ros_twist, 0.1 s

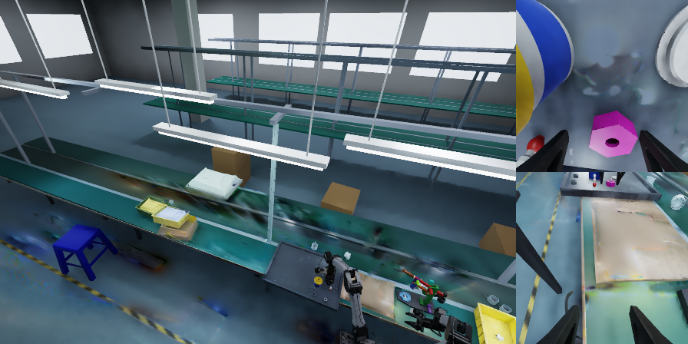R 223 -105 75, 27 83 -49, 96 -24 14, 53. L 382 408 36, 0 0 -100, 100 3 0, 74. Camera -861 589 1754, 80 25 -54, 30 -95 0

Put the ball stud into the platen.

right_twist: {linear: {x: 0.000, y: 0.000, z: 0.000}, angular: {x: 0.00, y: 0.00, z: 0.00}}
right_gripper: {position: 0.054}
left_twist: {linear: {x: -0.012, y: -0.001, z: 0.097}, angular: {x: -0.07, y: -0.08, z: 0.22}}
left_gripper: {position: 0.075}
